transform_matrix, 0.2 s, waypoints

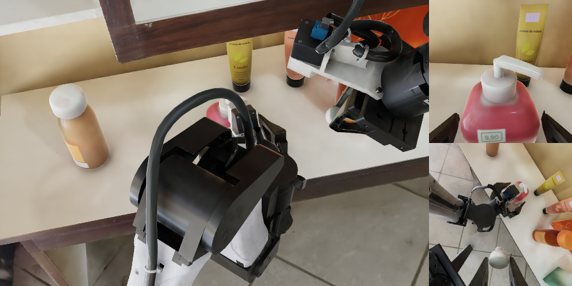R 217 -149 271, 42 39 -82, 82 -55 16, 20. L 396 -60 39, 99 5 -12, 5 -100 -2, 91. Camera -114 33 759, 56 -7 -82, -22 -97 -7
right matrix: 0.391 0.820 0.418 0.217 0.737 -0.551 0.392 -0.149 0.551 0.155 -0.820 0.271; gripper: 0.020
left matrix: 0.119 0.047 0.992 0.396 -0.010 -0.999 0.049 -0.060 0.993 -0.015 -0.118 0.039; gripper: 0.091

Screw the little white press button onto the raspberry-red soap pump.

right matrix: 0.391 0.820 0.419 0.217 0.737 -0.551 0.392 -0.150 0.552 0.155 -0.819 0.271; gripper: 0.000
left gripper: 0.051
